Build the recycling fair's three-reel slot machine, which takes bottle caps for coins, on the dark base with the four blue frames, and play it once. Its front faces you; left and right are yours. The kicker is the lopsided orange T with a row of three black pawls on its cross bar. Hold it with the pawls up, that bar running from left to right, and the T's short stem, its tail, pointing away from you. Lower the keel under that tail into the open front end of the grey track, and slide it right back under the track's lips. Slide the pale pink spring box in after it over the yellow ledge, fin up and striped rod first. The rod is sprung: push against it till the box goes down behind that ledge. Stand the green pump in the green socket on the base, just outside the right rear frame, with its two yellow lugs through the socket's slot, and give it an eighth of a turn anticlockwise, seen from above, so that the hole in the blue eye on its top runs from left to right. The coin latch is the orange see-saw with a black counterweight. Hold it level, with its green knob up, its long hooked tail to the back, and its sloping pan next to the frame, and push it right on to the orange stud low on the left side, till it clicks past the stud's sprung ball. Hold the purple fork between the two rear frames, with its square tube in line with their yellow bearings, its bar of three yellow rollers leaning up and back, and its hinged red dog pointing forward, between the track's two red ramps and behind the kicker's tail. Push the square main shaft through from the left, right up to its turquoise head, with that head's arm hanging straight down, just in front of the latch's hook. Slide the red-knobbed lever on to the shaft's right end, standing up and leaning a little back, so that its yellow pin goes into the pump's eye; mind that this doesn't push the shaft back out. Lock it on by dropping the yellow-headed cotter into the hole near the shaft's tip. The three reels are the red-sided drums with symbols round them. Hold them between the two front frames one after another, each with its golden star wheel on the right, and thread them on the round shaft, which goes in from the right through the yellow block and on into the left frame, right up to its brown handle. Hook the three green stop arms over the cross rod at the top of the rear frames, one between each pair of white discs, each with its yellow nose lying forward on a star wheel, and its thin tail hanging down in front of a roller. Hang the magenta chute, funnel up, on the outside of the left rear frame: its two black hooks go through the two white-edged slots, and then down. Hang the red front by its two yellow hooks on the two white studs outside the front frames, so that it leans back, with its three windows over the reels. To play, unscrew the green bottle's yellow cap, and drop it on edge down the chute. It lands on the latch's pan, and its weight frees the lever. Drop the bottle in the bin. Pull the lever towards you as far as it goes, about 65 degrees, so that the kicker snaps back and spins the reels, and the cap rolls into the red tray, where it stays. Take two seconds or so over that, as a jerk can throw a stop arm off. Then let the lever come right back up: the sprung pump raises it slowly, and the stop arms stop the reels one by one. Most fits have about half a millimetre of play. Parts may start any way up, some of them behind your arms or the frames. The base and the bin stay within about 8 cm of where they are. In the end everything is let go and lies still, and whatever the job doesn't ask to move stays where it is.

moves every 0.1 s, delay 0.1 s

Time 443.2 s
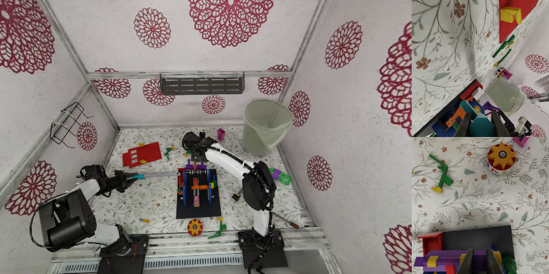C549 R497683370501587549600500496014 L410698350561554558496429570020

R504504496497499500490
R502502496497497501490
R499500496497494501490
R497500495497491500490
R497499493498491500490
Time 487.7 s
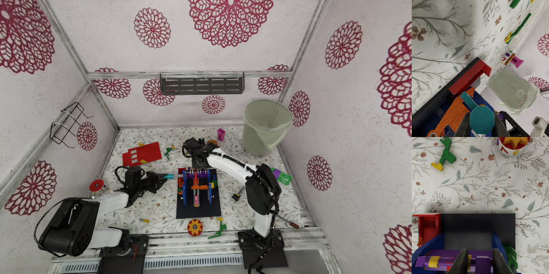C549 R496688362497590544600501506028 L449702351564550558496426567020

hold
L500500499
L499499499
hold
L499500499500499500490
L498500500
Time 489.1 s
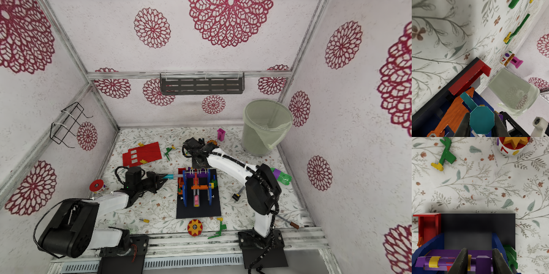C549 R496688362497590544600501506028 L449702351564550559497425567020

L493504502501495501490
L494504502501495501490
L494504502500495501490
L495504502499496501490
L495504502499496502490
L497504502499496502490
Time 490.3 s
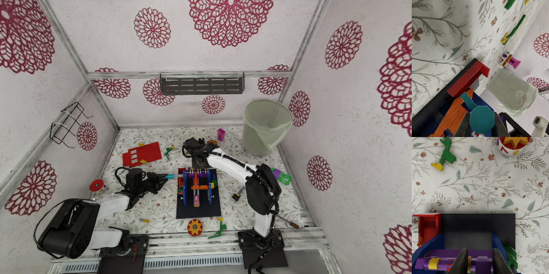C549 R496688362497590544600501506028 L449702351562548562496423564020

L502500499
L501502501496500500514
L500504504492499499513
L499505505490499499512
L503503502492502498500
L503503498493503498500
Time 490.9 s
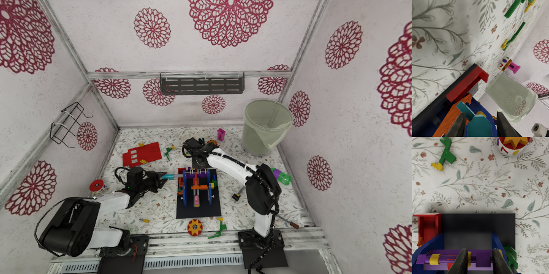C549 R496688362497590544600501506028 L448702353559551563495425566032

L503503496495503498500
L503502496495503498500
L504500497496503498500
L504500497497503498500
L505499497498503498500
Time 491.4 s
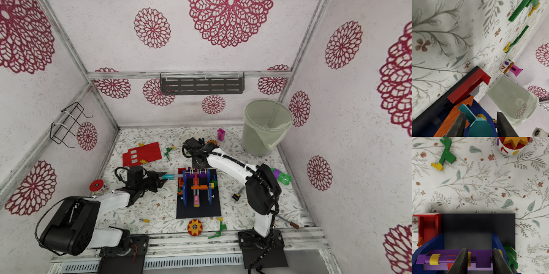C549 R496688362497590544600501506028 L448703353558553561495427569032

L504500497498503498500
L503499498
L501499499
hold
hold
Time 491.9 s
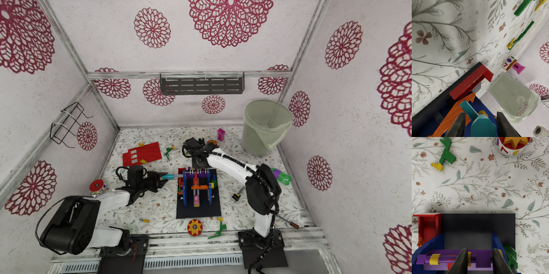C549 R496688362497590544600501506028 L449703352561554558495429570032

hold
L500500500501500500468
L500500500501500500468
L500500500501500500481
L500500500501500500481
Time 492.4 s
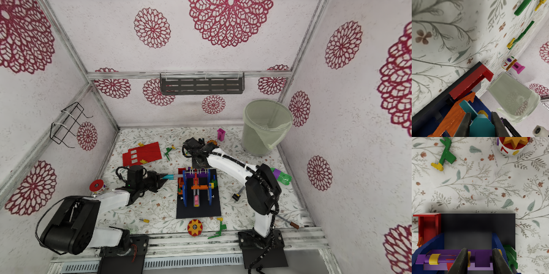C549 R496688362497590544600501506028 L449703352561553558495429570020

L500500500501500500481
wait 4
L501500500
L503499500503500500490
L505499500505500500490
L506499501507500500490
L510499501507500501490
L513498501505500500490
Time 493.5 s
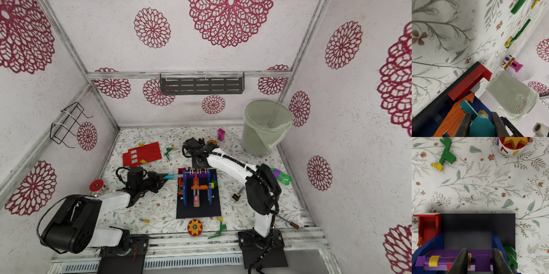C549 R496688362497590544600501506028 L449703352561550561495425566020

L500500500500500500490
L500500500500500500490
hold
hold
hold
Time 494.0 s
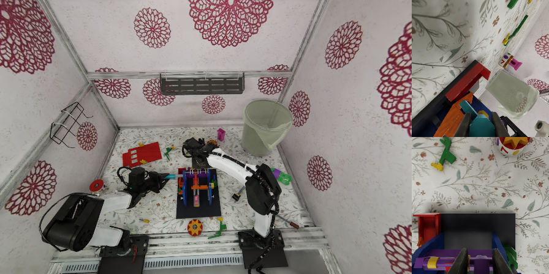C549 R496688362497590544600501506028 L451703353561549562496424565020

L499500498495500500514
L498499498491499499513
L498499498491499499512
L498497500494499500500
L499498500496500500500
hold
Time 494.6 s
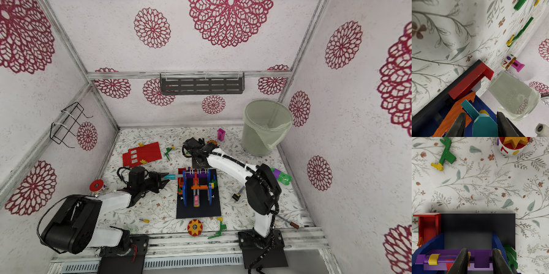C549 R496688362497590544600501506028 L450704352561552559496427569032

L499497502
L499496503
L500496502
L500498501
hold
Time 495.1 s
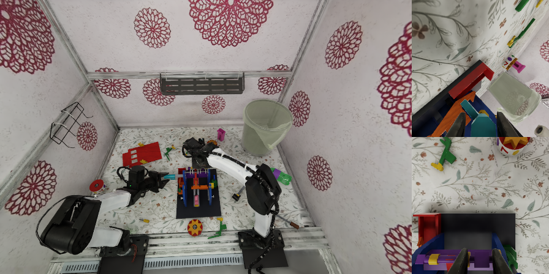C549 R496688362497590544600501506028 L450703352561553558495429570032

hold
L500499500500500500468
L500499501501500500468
L500501500500500500482
L500500500500500500481
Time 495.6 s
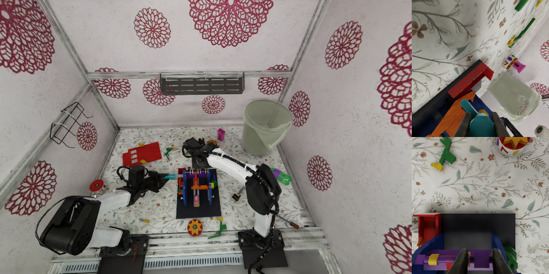C549 R496688362497590544600501506028 L450703352561554558496429570020

L500500500500500500481
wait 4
L501500500501500500490
L503500500503500500490
L505500500505500500490
L507500500507500500490
L510499501507499500490
L512500501506499500490
L511500501505499500490
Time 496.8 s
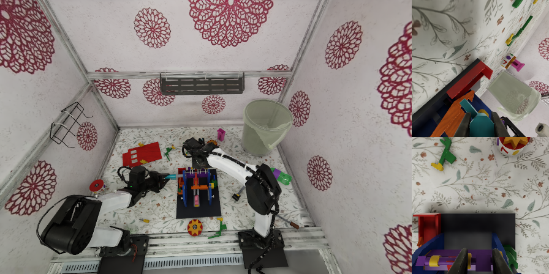C549 R496688362497590544600501506028 L452703352561552560496426568020

L511500501504499499490
L512500501503499499490
L512500501
L515499501502501499490
L516499501
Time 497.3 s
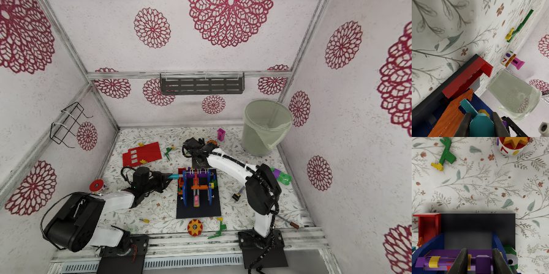C549 R496688362497590544600501506028 L456703353561550561496425566020

L516499501
L517498501
L518497500
L518497500
L520495500501502499490
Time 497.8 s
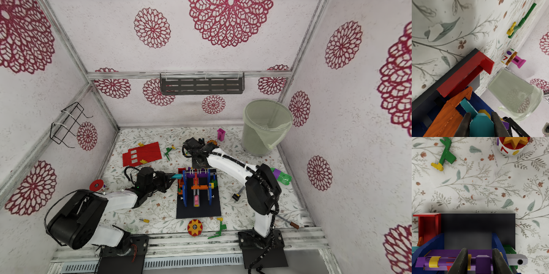C549 R496688362497590544600501506028 L459703353561550561496425566020

L500500500500500500490
L500500500
hold
L501500498
L501500498
L500500499500501497490
L501500499500501495490
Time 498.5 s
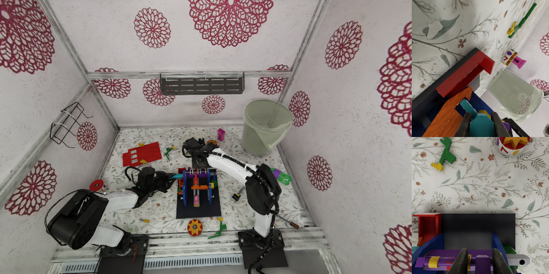C549 R496688362497590544600501506028 L460703353560551562496425566020

L503500499501503496490
L505500499501504498490
L507500499500504501490
L509500498500503504490
L510500499500501505490
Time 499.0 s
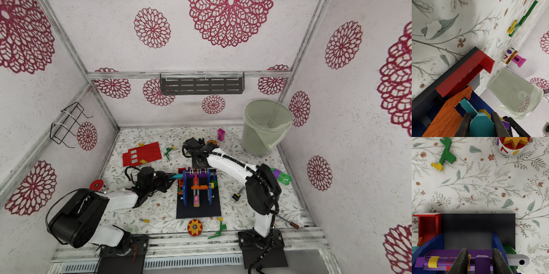C549 R496688362497590544600501506028 L460703353562550561496425566020

L509501500500498506490
L507501500501496504490
L504501500501494503490
L502501501501495500490
L501501501501495497490
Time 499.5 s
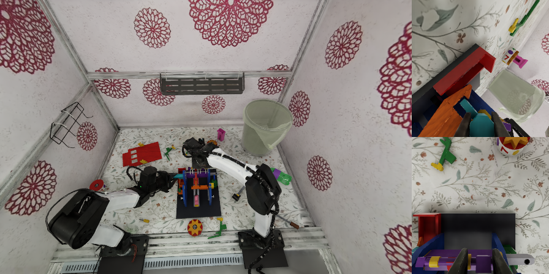C549 R496688362497590544600501506028 L462703353560552561496425567020

L501501501501498498490
L502501501501500499490
L502501501
L503500501
L505500500
L507500500
L500500500
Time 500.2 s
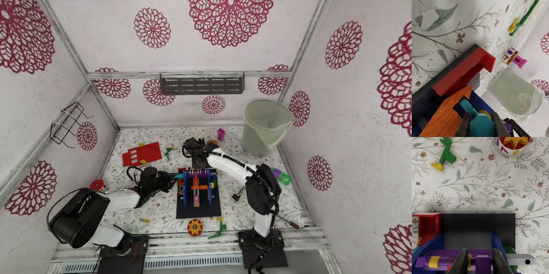C549 R496688362497590544600501506028 L462703353560551562496425566020

hold
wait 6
L502500500
L506500500499500501490
L507500500499500503490
L507500500499501503490
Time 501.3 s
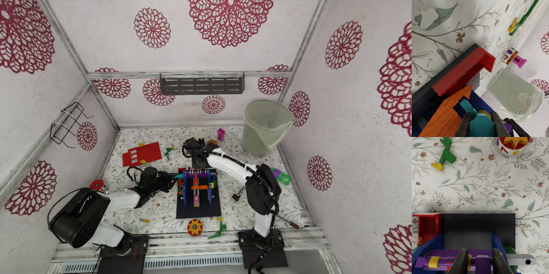C549 R496688362497590544600501506028 L462703353560551562496425566020

L507500500499504501490
L507500500499507499490
L508499500499508496490
L509499499499507496490
L510499498499506497490
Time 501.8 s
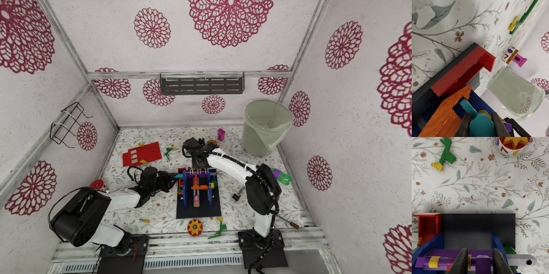C549 R496688362497590544600501506028 L463703353561550561496425566020

L500500500500500500490
hold
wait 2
L501500499497500500514
L502500498494499500513
L502500498494499500512
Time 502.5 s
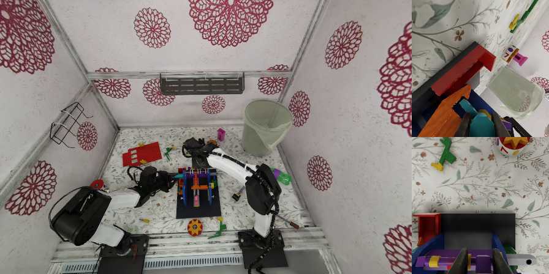C549 R496688362497590544600501506028 L463703353563550560496425566026

L501500500495499501500
L499498502498499502500
L499497503
L499497503
L499497503
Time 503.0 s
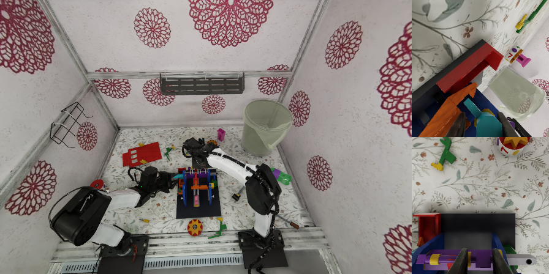C549 R496688362497590544600501506028 L464704352563552558495428570032

L499497503
L498500501
L498502500
L498502500
hold
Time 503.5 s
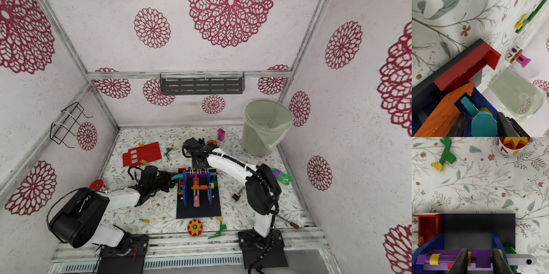C549 R496688362497590544600501506028 L463703352562553558495429570032

hold
hold
hold
hold
R500497498
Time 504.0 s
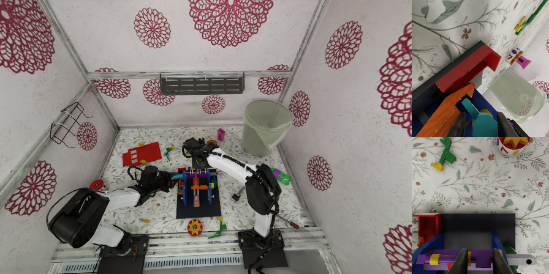C549 R496688362497590544600501506028 L463703352561553558495429570032

R500494496
R501485493
R501476489
R503462485
R505450483501502503500
R522445482497508506500
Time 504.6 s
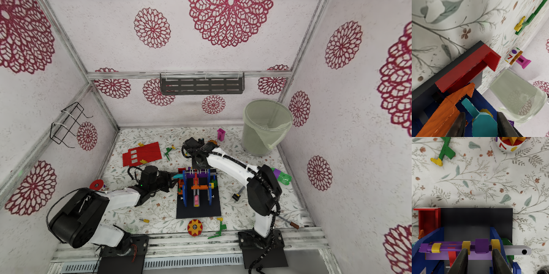C549 R497682359497591542600500506028 L463703352561553558496429570032

R539447482493513509500
R548462479489515510500
R551476478486516511500
R536487479487512509500
R532500478487511510500
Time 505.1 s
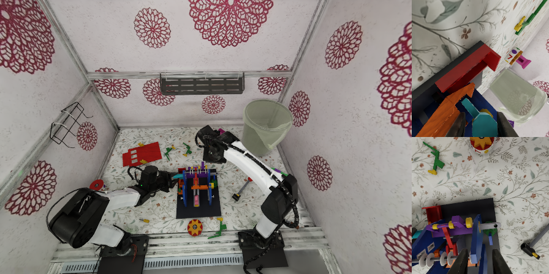C549 R511667356495593537599510490028 L463703352561553558496429570032

R532510477486511510500
R530511479488510510500
R530511481489510511500
R528514482489510512500
R526516483490509511500
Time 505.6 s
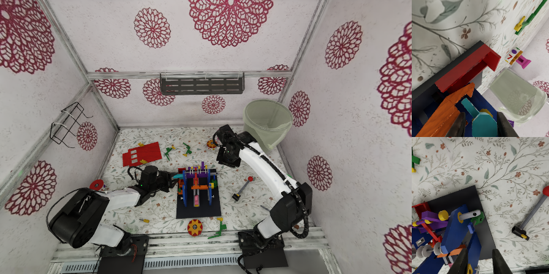C549 R526670350490596525595517472028 L463703353562553558496429570032

R525518485491509511500
R523520486492508512500
R524522488492508512500
R522525489493507511500
R519527491494505511500
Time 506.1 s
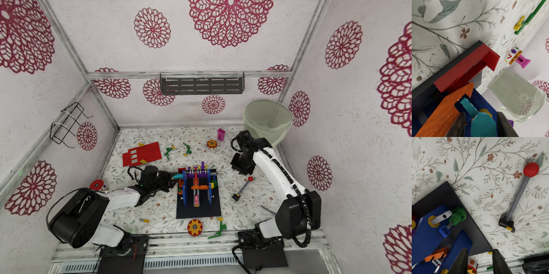C549 R540679345485598513586520453028 L463703353562553558495428570032

R518529491495505511500
R517531493496505511500
R516532494497504510500
R513531496498503509500
R507522499500501508500
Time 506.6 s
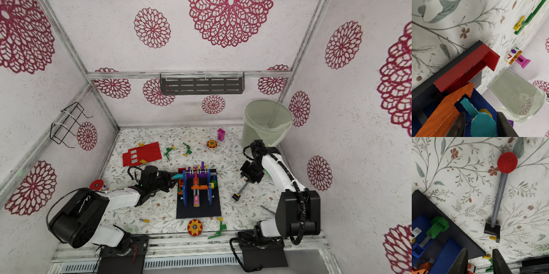C549 R551692341478597506577522440028 L463703353562553558495428570032

R504520500500500507500
R502519500499500507500
R502520498498500506500
R502519497497500506500
R501515497498500505500
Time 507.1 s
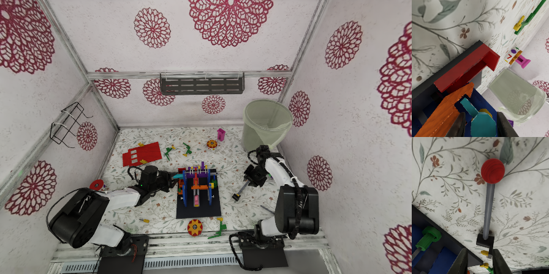C549 R555700341474596506574524437028 L463703353562553558495428570032

R500513498498500505500
R499511497498499505500
R498511497498499505500
R499512495498500505500
R498511495497500505500
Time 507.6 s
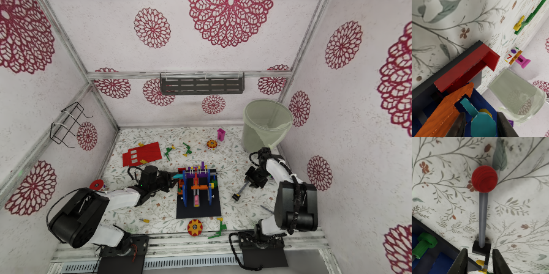C549 R557704341473596506572525435028 L463703353562553558495428570032

R497508495498499505500
R496506497498499505500
R495504496498499505500
R495503496498499504500
R495503495498499504500
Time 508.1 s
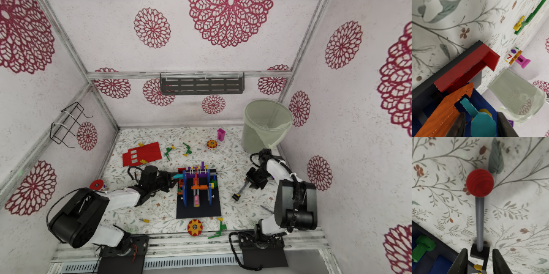C549 R557706341472596506572525435028 L463703353562553558495428570032

R495503495498499504500
R496503495498499504500
R497502497498499503500
R498501499
hold
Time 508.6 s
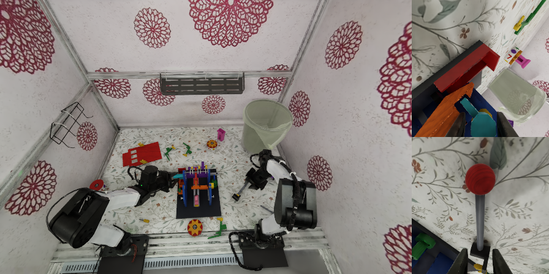C549 R556707340468595504571527435028 L463703353562553558495428570032

hold
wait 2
R498504499
R496509500
R494516500499500499500
R493520501
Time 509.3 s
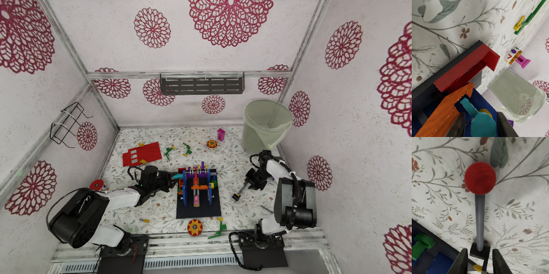C549 R556708340468595503571527435028 L463703353562553558495428570032

R493520503
R496514505501501498500
R498511506
R498510505501502498500
R498511503
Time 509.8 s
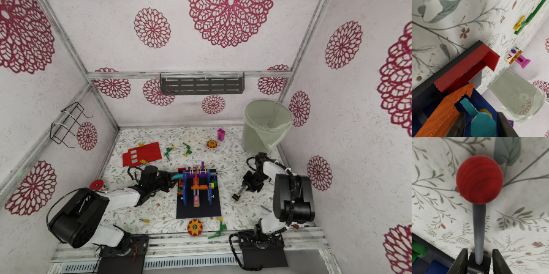C549 R554714340468595502572526436028 L463703353562553558495428570032

R498511502
R498511503
R498511503
R498509503
R500506502
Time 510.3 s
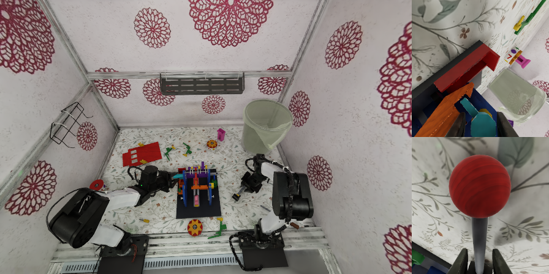C549 R552717340468595501572525435028 L463703353562553558495428570032

R501504502
R501503502
R501503501
R501503501
R501503500
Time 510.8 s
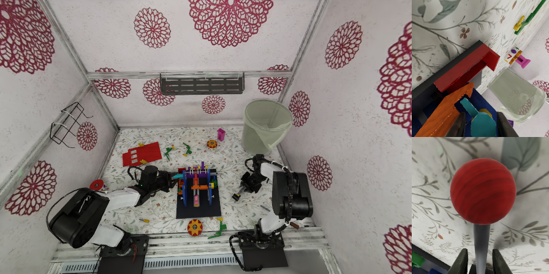C549 R552718340468595502571526435028 L463703353562553558495428570032

R501502500
hold
hold
hold
R500500500500500500473
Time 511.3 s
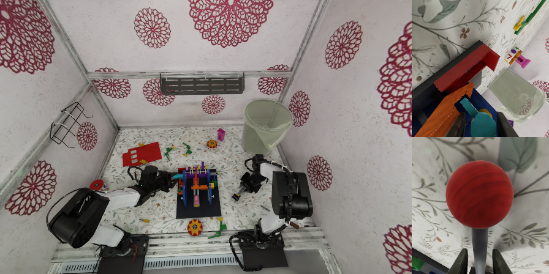C549 R552718340469595502571525434028 L463703353562553558495428570032

R500500500500499500473
R500500500500499500489
R500500499500499500490
R500500499500499500490
R500498499
R501497500500500500490
R501488499
R501479499
R501467500
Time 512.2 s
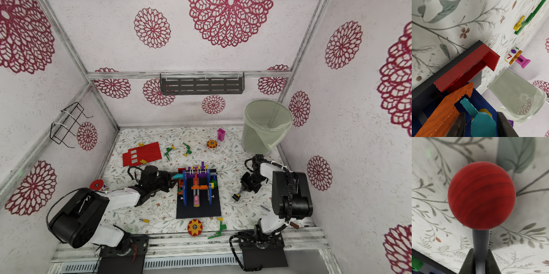C549 R552718339469595501571523434011 L463703353562553558495428570032

R501457503
R501465504
R501478500
R501489496
R500491498
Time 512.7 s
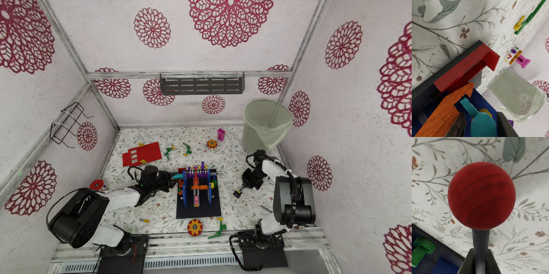C549 R552709340470595501571524434011 L463703353562553558495428570032

R500491500
R501491502
R501492503
R500493504
R500496503
